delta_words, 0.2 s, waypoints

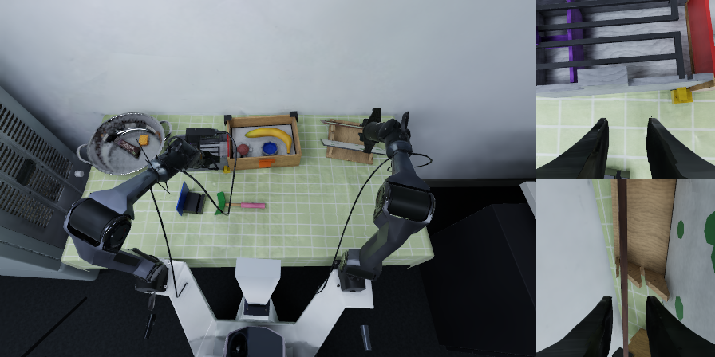R 341 770 589, -5 77 64, -13 63 -77, 21. L -206 799 482, -2 89 45, 100 2 -1, 25. Camera 938, 2 89 46, 100 -2 0

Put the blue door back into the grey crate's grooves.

R tipaway 0 close 1 L left 21 up 1 near 32 tipaway 1 cw 2 tipright 1 open 1
